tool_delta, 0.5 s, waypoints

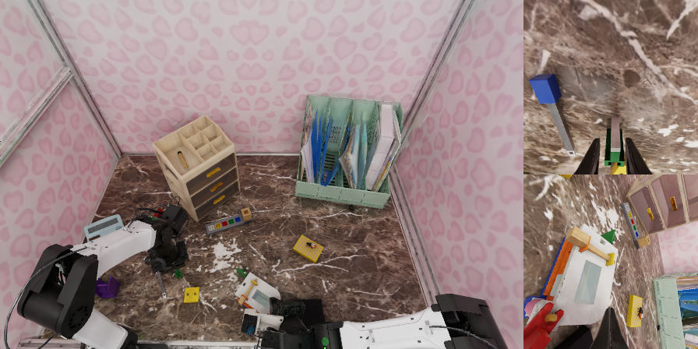R 24 804 224, -38 54 75, 22 -73 64, 0. L -275 871 342, 0 100 -2, 92 1 38, 26. Camera 912, -1 77 63, 100 1 0

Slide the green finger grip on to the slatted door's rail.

R500500500500500500500 L502502500499501500497
